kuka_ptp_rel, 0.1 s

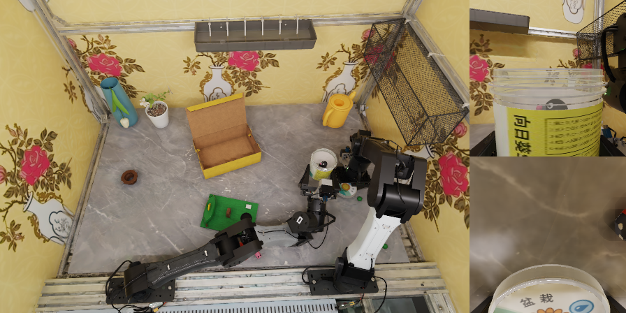R joints -16 112 71 -52 1 -13, 318 -400 14, -6 -1 -100, -5 -100 1, 81. L joints -73 178 140 81 -53 38, 315 -271 152, 90 -19 40, -20 -98 -2, 72. Camera -122 11 919, 55 0 -84, -3 -100 -2

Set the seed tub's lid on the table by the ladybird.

R: PTP_REL {A1 0.09, A2 0.00, A3 0.03, A4 -0.10, A5 0.34, A6 0.13}
R: GRIP(73.9)
L: GRIP(61.5)
